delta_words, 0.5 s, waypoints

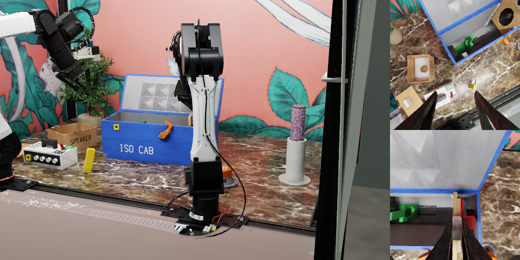R 3 342 1466, 16 83 53, 96 -1 -26, 15. L -350 275 1440, 36 87 33, 68 -1 -73, 67. Camera 518, 0 27 96, 100 0 0

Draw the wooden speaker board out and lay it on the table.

R right 1 up 77 tipaway 1 close 15 L right 0 open 2
